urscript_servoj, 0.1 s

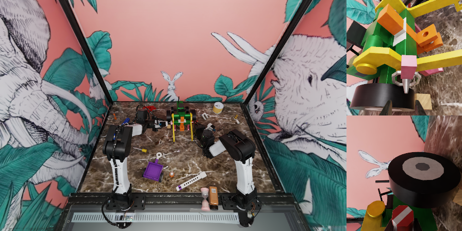R joints 29 123 44 74 12 92, 465 -95 90, 96 27 -8, -8 0 -100, 18. L joints -7 117 67 13 52 76, 464 110 92, 38 -85 -37, -76 -6 -65, 24. Camera -118 71 880, 63 -2 -77, 0 -100 2
servoj([0.4976, 2.1414, 0.7735, 1.2971, 0.2148, 1.5984]) # right
rq_move(206) # right
servoj([-0.1274, 2.0417, 1.1676, 0.2279, 0.9031, 1.3257]) # left
rq_move(188) # left

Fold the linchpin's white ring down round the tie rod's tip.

servoj([0.4967, 2.1364, 0.7696, 1.2924, 0.2274, 1.6046]) # right
rq_move(255) # right
servoj([-0.1267, 2.0300, 1.1655, 0.2000, 0.9430, 1.3388]) # left
rq_move(189) # left
